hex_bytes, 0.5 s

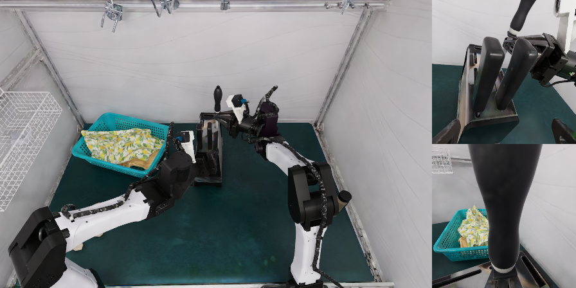R 10 602 643, -90 3 43, 43 -5 90, 10. L -39 620 498, 37 24 90, 90 -34 -28, 92. Camera 878, 0 76 65, 100 -1 0

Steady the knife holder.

7947FE8058007F97FEFFF6F58668339DD8359CF000
